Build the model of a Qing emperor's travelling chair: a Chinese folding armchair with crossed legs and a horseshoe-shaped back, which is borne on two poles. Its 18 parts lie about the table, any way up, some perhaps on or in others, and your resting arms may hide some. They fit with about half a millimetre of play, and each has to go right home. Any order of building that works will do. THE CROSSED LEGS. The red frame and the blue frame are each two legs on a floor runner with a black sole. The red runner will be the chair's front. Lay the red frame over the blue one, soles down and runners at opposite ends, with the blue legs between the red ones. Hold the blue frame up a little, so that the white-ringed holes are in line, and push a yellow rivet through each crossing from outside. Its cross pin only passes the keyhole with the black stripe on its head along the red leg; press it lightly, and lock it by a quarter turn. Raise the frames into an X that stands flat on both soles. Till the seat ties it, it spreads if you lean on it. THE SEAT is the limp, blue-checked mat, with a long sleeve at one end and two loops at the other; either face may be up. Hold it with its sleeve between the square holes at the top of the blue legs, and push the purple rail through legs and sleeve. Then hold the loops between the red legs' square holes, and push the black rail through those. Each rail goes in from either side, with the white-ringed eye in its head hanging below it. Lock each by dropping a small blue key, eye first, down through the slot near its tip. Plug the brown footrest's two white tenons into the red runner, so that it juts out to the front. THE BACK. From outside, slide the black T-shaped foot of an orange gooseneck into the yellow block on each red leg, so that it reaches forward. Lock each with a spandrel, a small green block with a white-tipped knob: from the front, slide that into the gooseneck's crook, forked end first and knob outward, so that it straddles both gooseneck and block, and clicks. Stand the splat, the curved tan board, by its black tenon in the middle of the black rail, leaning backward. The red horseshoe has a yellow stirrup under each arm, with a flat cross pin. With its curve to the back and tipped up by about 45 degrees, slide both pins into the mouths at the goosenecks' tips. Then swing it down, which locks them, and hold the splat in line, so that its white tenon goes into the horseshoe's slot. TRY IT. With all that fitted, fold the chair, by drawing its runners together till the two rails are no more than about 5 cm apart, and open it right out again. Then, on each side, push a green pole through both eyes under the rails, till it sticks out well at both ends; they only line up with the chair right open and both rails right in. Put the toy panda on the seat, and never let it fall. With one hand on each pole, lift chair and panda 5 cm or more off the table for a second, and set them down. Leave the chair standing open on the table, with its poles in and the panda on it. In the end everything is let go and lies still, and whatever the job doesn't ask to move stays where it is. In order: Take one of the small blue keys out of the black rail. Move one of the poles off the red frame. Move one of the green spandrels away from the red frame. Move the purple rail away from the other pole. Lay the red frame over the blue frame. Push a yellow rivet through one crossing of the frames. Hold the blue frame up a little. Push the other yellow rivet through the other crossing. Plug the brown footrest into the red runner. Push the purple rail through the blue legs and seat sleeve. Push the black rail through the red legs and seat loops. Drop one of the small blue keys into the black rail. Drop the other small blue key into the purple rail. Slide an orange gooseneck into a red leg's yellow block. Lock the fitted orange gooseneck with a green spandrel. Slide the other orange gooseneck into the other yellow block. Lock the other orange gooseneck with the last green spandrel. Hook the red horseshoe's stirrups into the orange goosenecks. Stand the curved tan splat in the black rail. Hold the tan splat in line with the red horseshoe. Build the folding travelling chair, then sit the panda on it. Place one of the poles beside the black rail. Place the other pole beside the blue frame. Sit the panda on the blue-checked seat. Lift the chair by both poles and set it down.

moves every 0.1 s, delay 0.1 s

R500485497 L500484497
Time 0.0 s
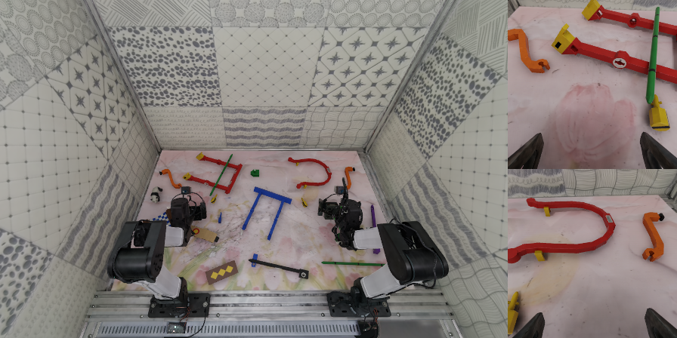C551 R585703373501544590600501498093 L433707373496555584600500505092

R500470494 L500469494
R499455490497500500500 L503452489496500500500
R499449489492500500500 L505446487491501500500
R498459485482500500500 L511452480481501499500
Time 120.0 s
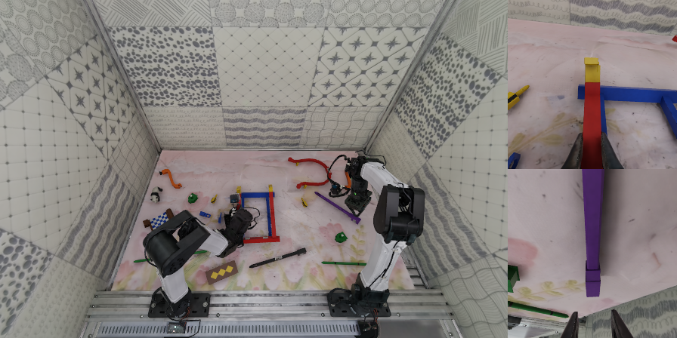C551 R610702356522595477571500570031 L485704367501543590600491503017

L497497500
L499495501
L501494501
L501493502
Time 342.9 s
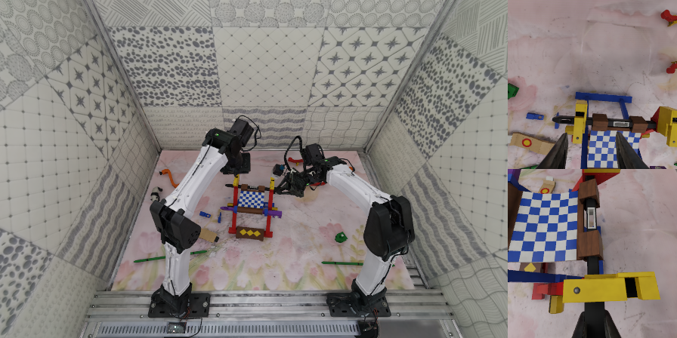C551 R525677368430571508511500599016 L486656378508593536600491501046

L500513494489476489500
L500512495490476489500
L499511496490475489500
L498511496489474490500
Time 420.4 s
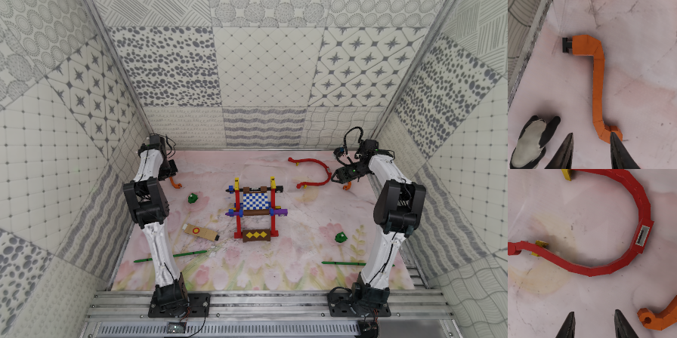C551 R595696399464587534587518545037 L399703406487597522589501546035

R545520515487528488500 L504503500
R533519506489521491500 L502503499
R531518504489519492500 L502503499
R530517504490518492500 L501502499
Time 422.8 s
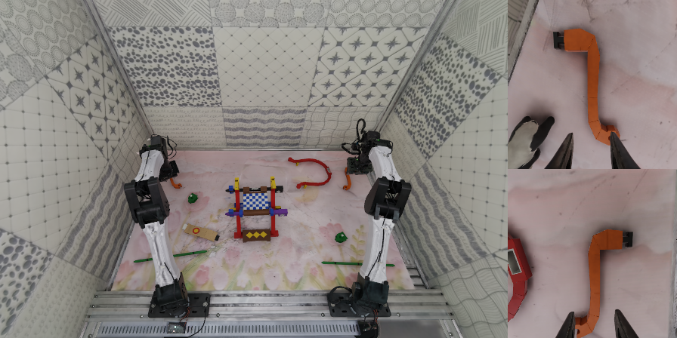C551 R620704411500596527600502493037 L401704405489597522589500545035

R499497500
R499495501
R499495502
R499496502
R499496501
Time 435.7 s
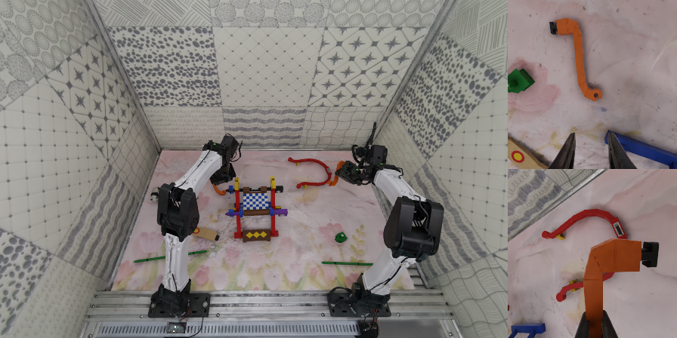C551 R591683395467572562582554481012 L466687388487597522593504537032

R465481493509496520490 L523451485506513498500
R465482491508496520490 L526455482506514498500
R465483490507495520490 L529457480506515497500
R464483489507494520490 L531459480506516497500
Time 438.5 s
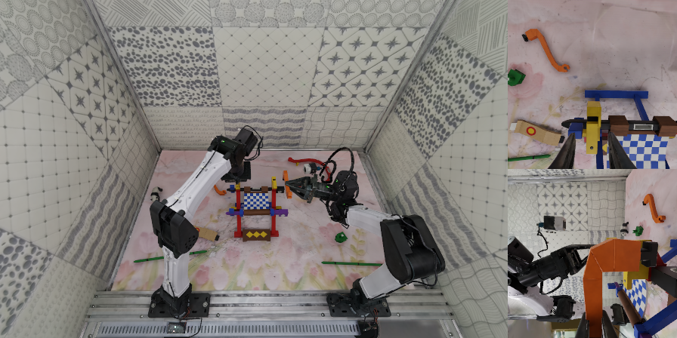C551 R530658362403499526499600499012 L484662374499594533600500504032

R488507499
R489507501
R489507503
R491507505
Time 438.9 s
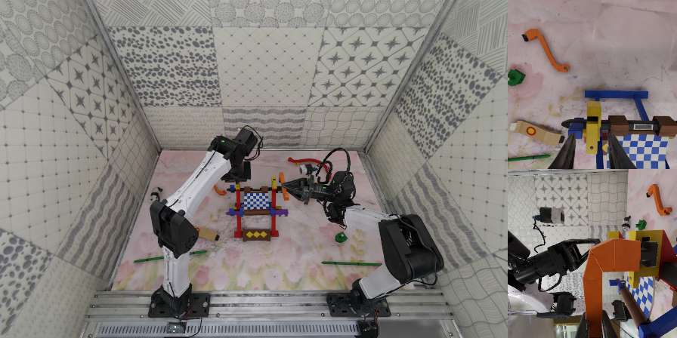C551 R526658360403499522498600498012 L484662374499594533600500504032

R494507506
R496506506
R497506506
R497506506
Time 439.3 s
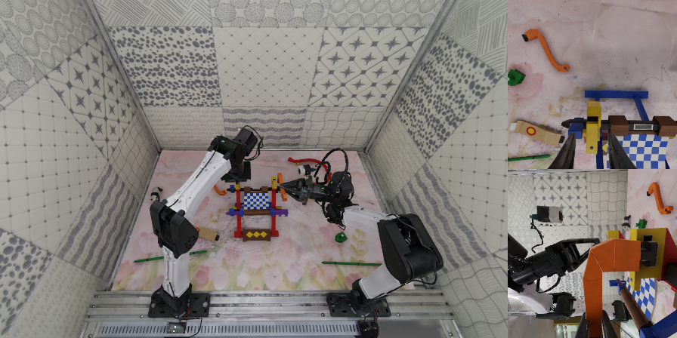C551 R525658360403499523498600498012 L484662374499594533600500504032

R497506506
R497506506
R498505505
R499501503
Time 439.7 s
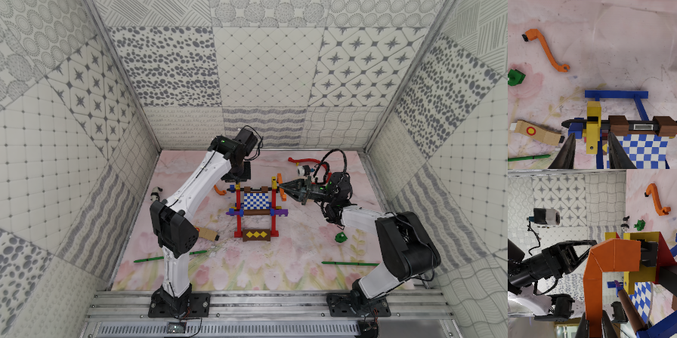C551 R525660361403499523499600498012 L484662374499594533600500504032

R500497502
R500497501
hold
hold
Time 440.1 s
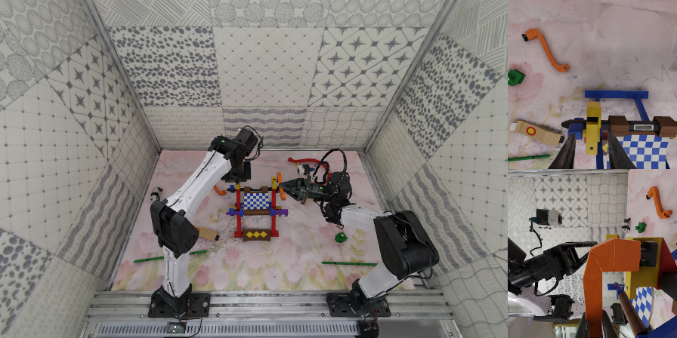C551 R525659362403498523498600500012 L484662374498595533600500504032

R500502500
R500502499
R500502500
hold
R500502499
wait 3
L500506503
L501511505
L501515507500501500500
L501515508
L500511507
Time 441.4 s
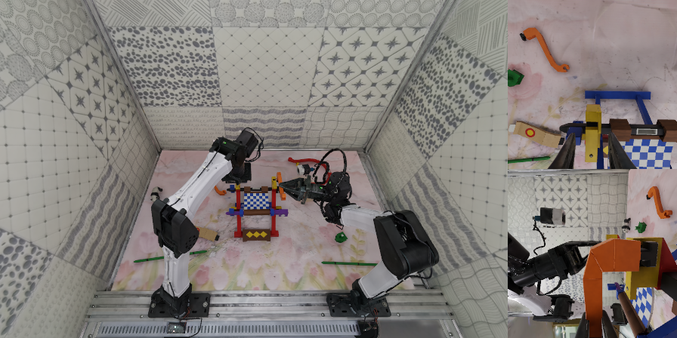C551 R524659362403498523498600500012 L485665374498595532600501503032

L500509507
L499509506
L499509506
L499510506501500499500
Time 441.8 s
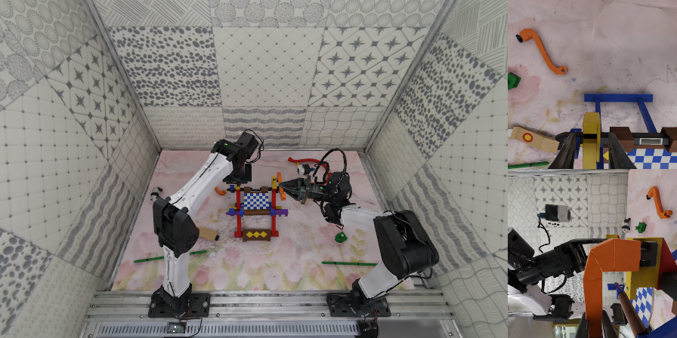C551 R524659362403498523498600500012 L485668375498595532600501503032

L499508506
L499505505
L499501504
L499502503
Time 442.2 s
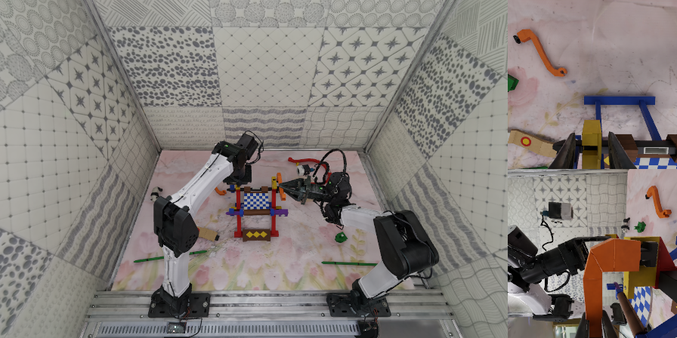C551 R525660362403499523498600499012 L485670377498594533600501502032

L499502502
hold
hold
hold
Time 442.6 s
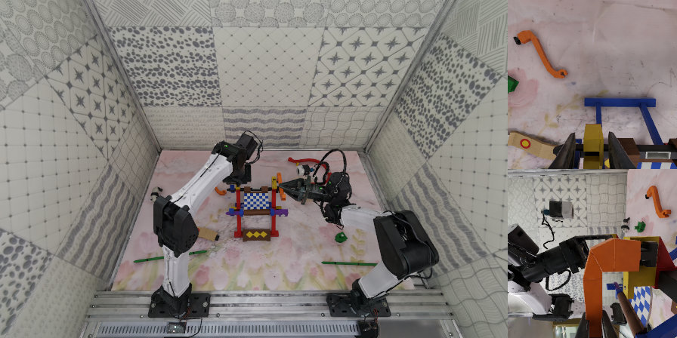C551 R525660362403499523498600499012 L484670377498594533600501503032

hold
hold
hold
hold
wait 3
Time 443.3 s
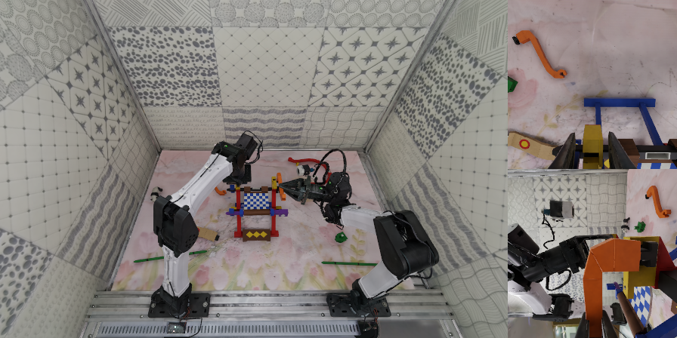C551 R525660362403499523498600499012 L485671377498594533600501503032

L500499499500500500468
L500499499500500500468
L499499499501500500485
L499499499500500500484
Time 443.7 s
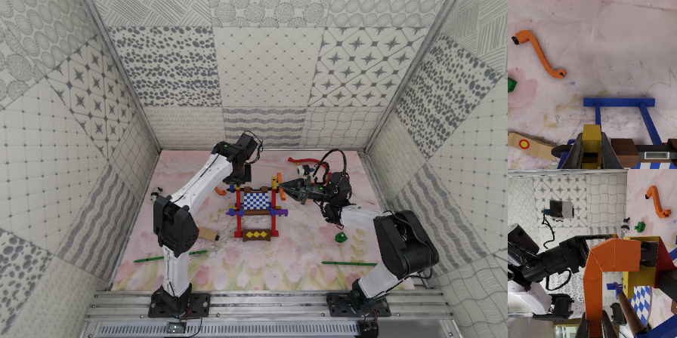C551 R525660362403499523498600499012 L485671377499594533600501503017

L500499499500500500484
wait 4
R498499498
R497498496501501499490
R497498497
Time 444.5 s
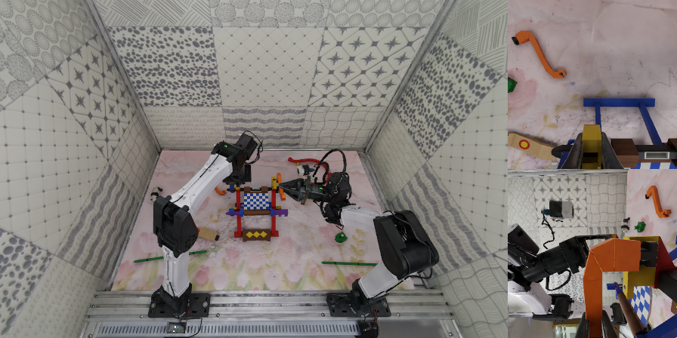C551 R524660361403499523498600499012 L485671377499594533600500502017

R499498498
hold
hold
hold
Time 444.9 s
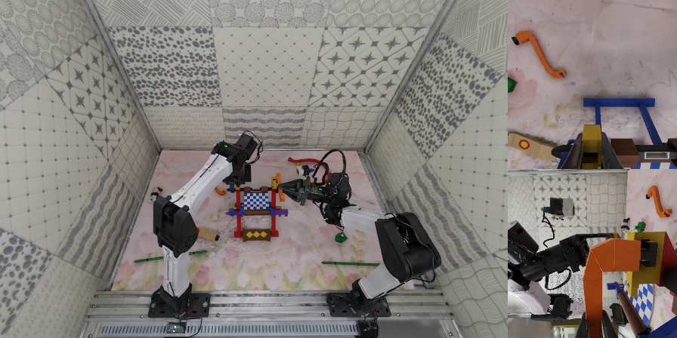C551 R524659361403499524499600500012 L485671377499594533600500502017

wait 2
R499500501
R497500501
R495499501
R493500501
R491499500
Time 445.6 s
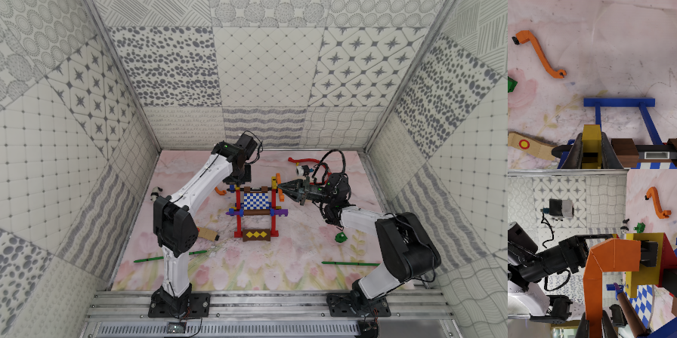C551 R523660361403499525499600500012 L485671377499594533600501503017

R490499500
R493500501
R495499501
R496499501
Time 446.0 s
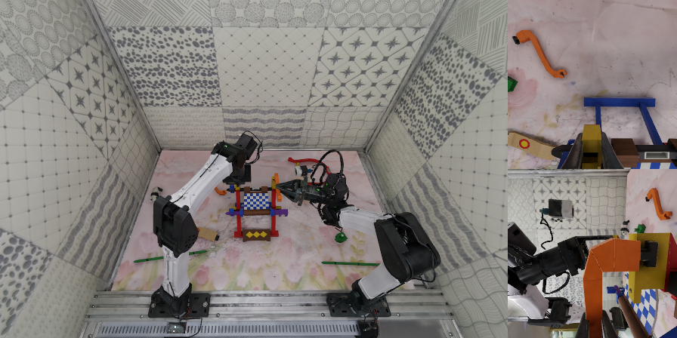C551 R521660361403499526499600500012 L485671377498594533600501503017

R496499501
R496500500
R497500500
R497499501
R498500501
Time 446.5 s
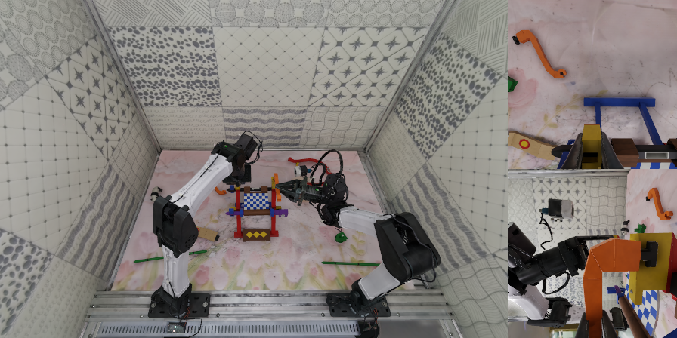C551 R521660361403499526499600500012 L485671377499594533600501503017

hold
hold
hold
hold
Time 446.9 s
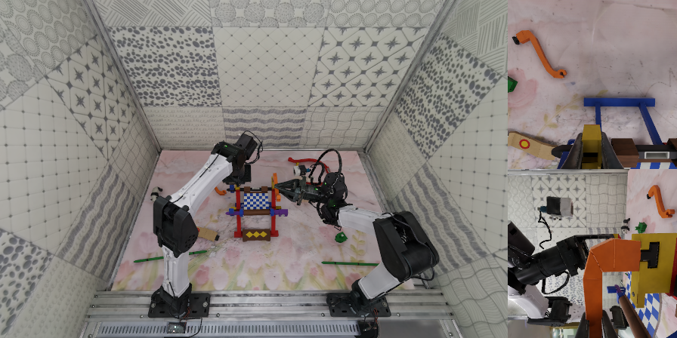C551 R520659361403499524499600500012 L485671377499594533600501503017

R498500500
R495500500
R494500500
R495500500
R495500499
R496500499
R496500499
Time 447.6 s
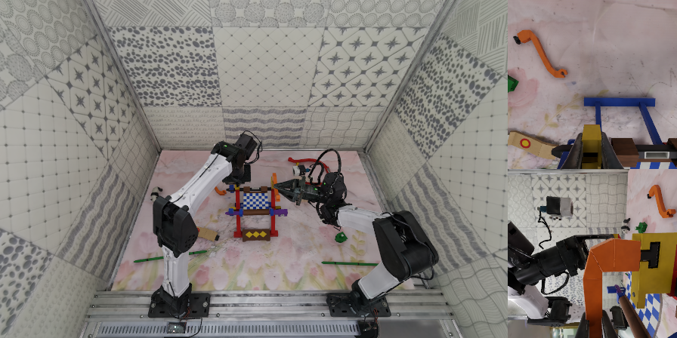C551 R520659361403499524499600500012 L484670377498594533600501503017

R497500499
R498500499
R498500499
hold
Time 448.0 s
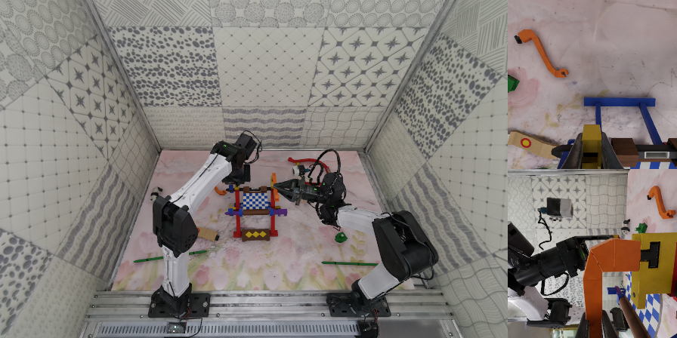C551 R519659361403499525499600500012 L484670377498594533600501503017

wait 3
R499500499500498500518
R499500499500499500518
R500500499500499500515
R505499502
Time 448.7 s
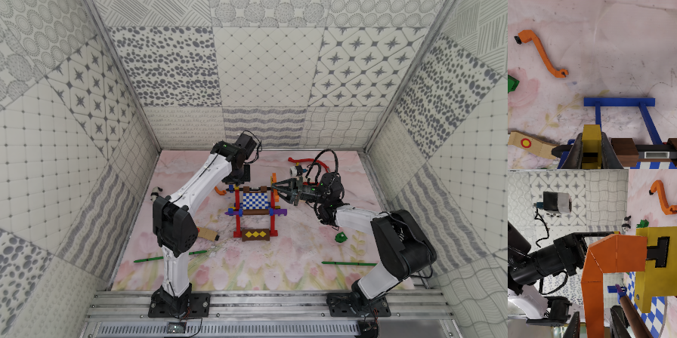C551 R517660360403499523499600500028 L484670377498594533600501503017

R506499504
R506499503
R515499499
R526499496
R533499492
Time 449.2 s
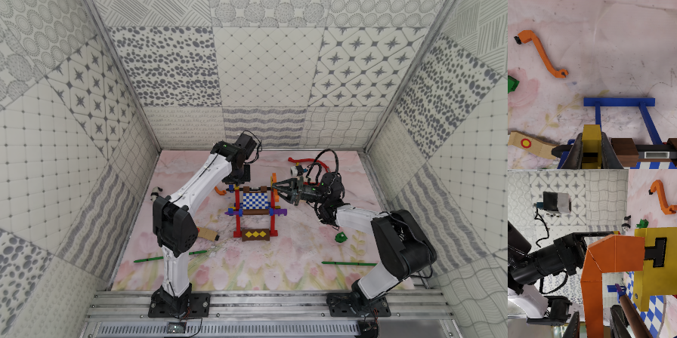C551 R519660360403499523499600499028 L484670377498594533600501503017

R534498487
R531505485499504496500
R529514485498510491500
R527521485496513485500
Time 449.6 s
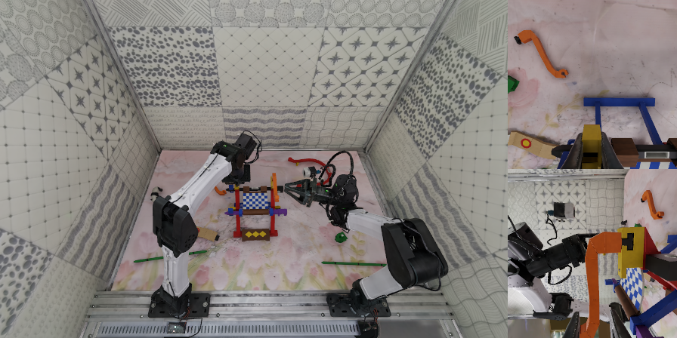C551 R530659359404501527500600499028 L484670377498594533600501503017

R527527489495515481500
R529535494493516477500
R530542494490515474500
R530544493489513472505
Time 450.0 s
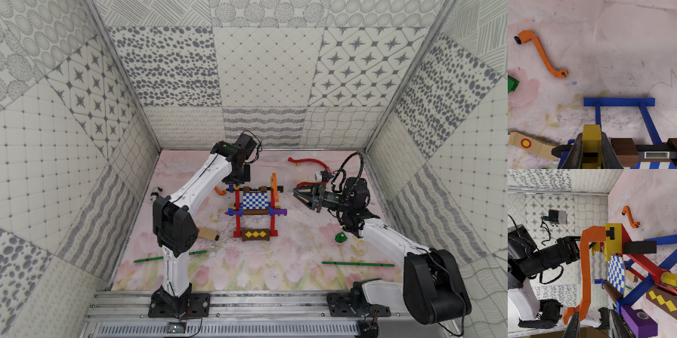C551 R538661355409514540515599498028 L484670377498594533600501503017

R530539492490511471505
R530534491491508470500
R530532489491505470500
R530531487491502470500
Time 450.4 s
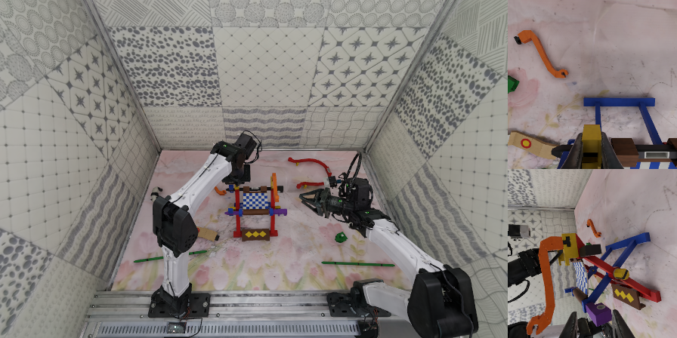C551 R546669354421539547538592488033 L484670377498594533600501503017

R530531485490500469500
R530531484489498470500
R530532484488496470500
R530532483487494471500
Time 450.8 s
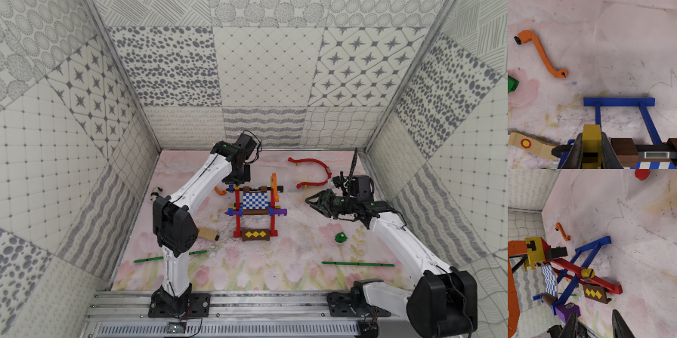C551 R552674352433559545558580483033 L484670377498594533600501503017

R530530482486493471500
R529527482486491472505
R529525482486489473505
R529524481485487474500
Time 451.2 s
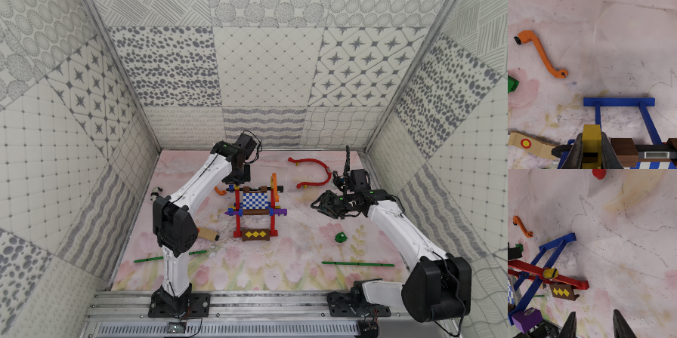C551 R560681351450580534579558479036 L484670377498594533600501503017

R528523480484486475500
R528522479483485476500
R527520478482484477500
R527519477482483478500
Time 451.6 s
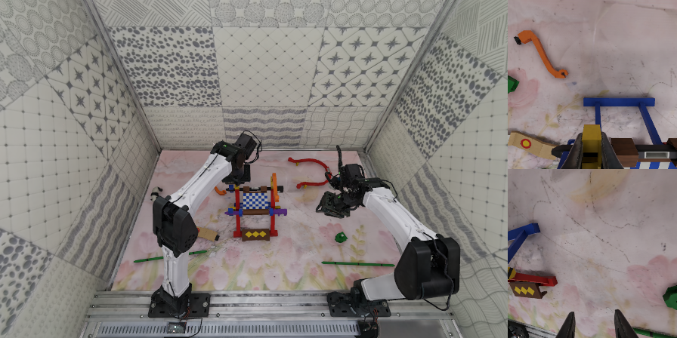C551 R567686349466592518591537483037 L484670377498594533600501503017

R527518477481482480500
R527516477480481481500
R526515477479481482500
R526513476479480483500
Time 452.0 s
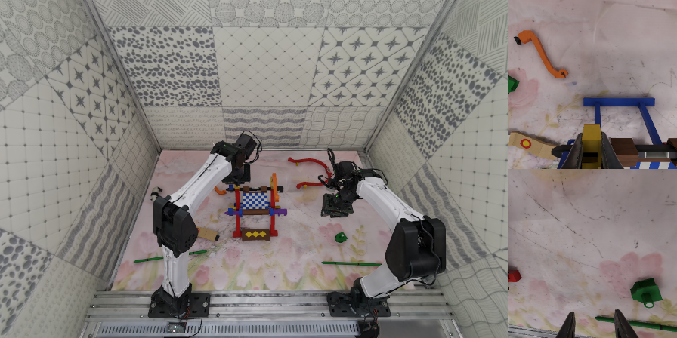C551 R573692348481598501598519494037 L484670377498594533600501503017

R526512475478480484500
R525511475477479486500
R524510475476479487500
R519505477481483490500
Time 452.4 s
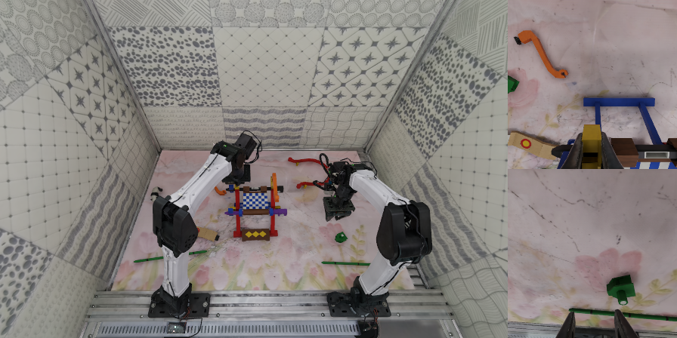C551 R579696346495599484599506508037 L484670377498594533600501503017

R518503477481484491500
R516501478482485492500
R516502479481486493500
R513501479483489494500
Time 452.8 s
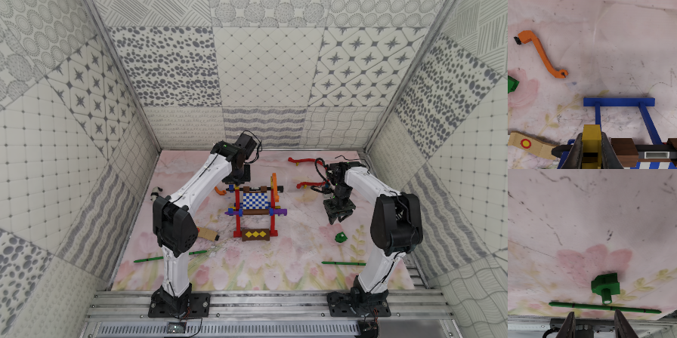C551 R583699345505596473598501521037 L484670377498594533600501503017

R512499479484489495500
R512497479484489495500
R512498479483489495500
R513500479482489494500
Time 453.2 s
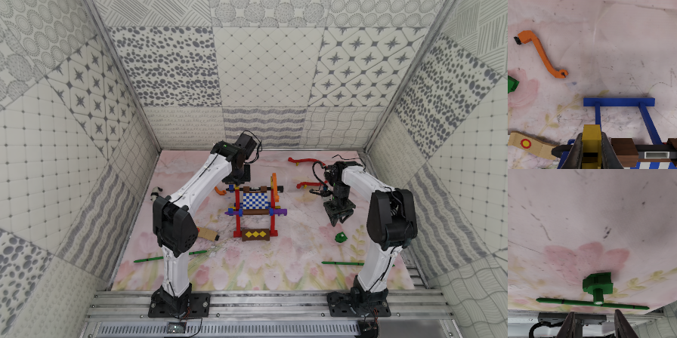C551 R585701344510594467596500529037 L484670377498594533600501503017

R511498480484490495500
R509496481486492496500
R507493481488494497500
R505493482489496497500
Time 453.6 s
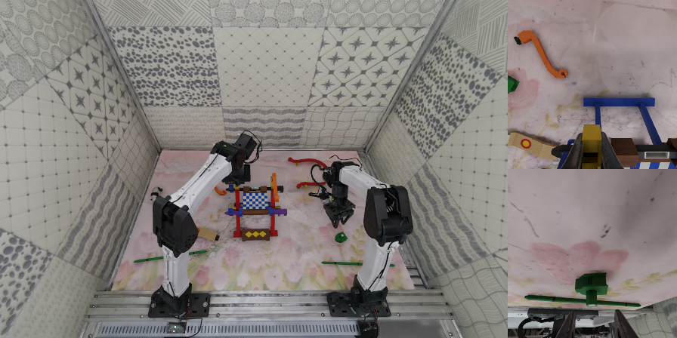C551 R587702343514591462594500535037 L484670377498594533600501503017

R505493482489497497500
R504493482490497497500
R504494484491497498500
R502495487493498498500
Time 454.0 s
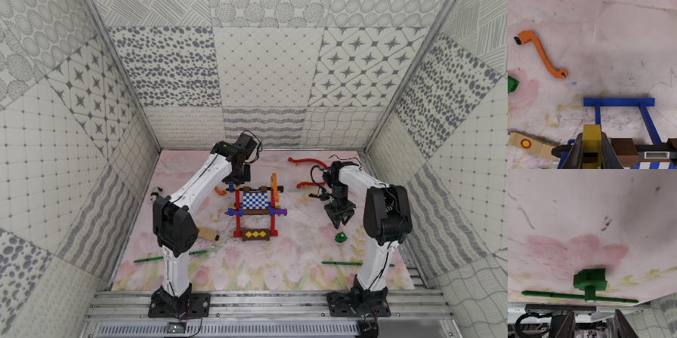C551 R588702342516590459593500537037 L484670377498594533600501503017

R502497490494499499500
R501498493496500499500
R500499497
hold
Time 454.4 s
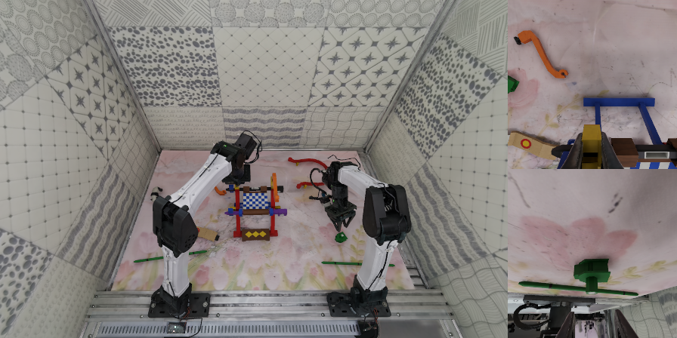C551 R588700339518587454593501538037 L484670377498594533600501503017

hold
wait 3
R501509497
R502515494
R503520491
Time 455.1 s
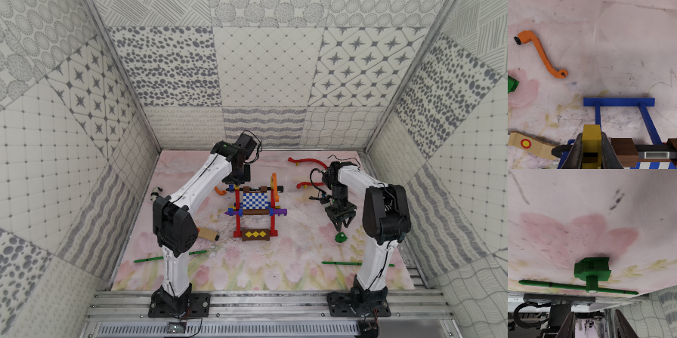C551 R588701338518586453592501538037 L484670377498594533600501503017

R503519493
R503515497503500501500
R503512499504500501493
R503511499504500501493
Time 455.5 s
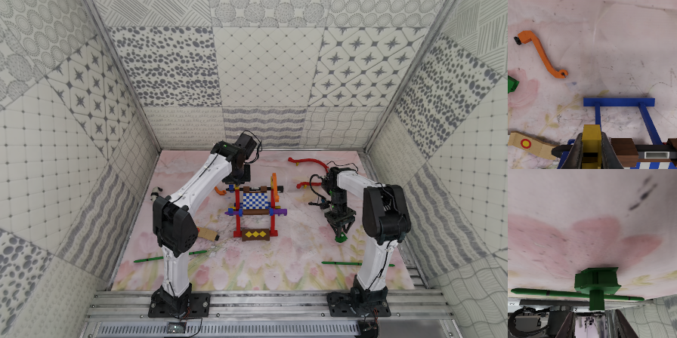C551 R589705335519585451592501538037 L484670377498594533600501503017

R504510498503500501495
R504509498503500501500
R504509498503500501500
R503507499503500501500
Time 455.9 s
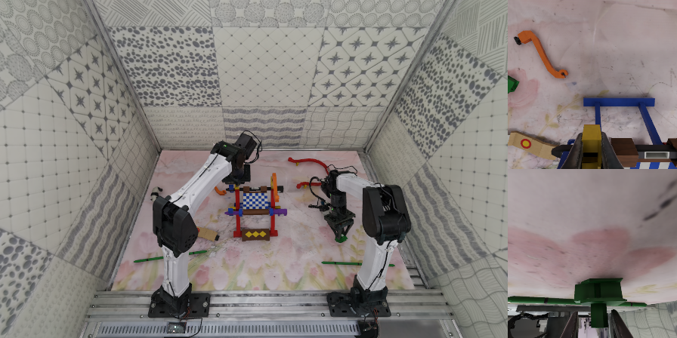C551 R589709334519586452592502538030 L484670377498594533600501503017

R503504500503500500500
R503502501503500500500
R503501500503500500500
R503501500
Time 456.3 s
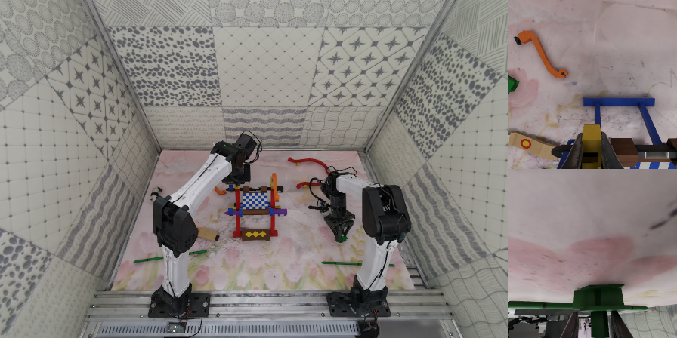C551 R589710334519586452592501539030 L484670377498594533600501503017

R503501499
R502500500
hold
hold
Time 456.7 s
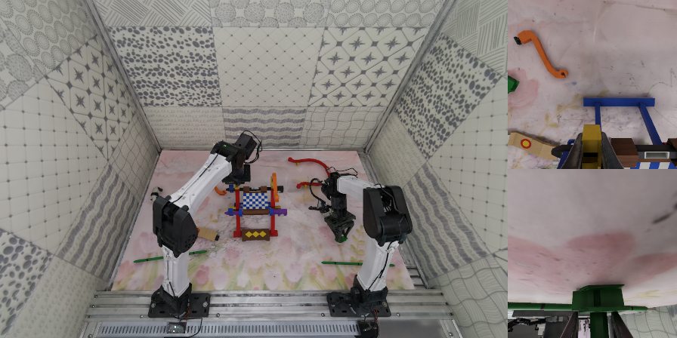C551 R589710333519586453592501539030 L484670377498594533600501503017

hold
hold
R500500501501500501470
R500500501500500501470
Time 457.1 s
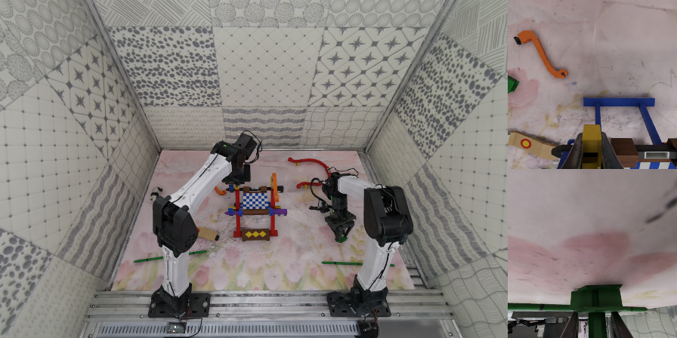C551 R590710334519587454592500539022 L484670377498594533600501503017

R499500500500500501487
R499500500500500500487
R499500500500500500487
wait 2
R499490500
R499480500
R499470500
